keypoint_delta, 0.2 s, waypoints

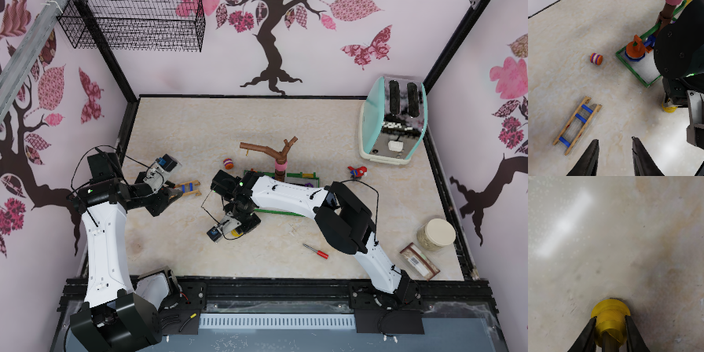R -79 891 314, -21 97 -15, -66 -3 75, 26. L -235 719 359, 50 71 50, 70 0 -71, 31. Camera 918, 0 87 49, 100 0 0

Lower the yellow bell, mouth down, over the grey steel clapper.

R499501500481499518516501479 L500500500503500497497500503
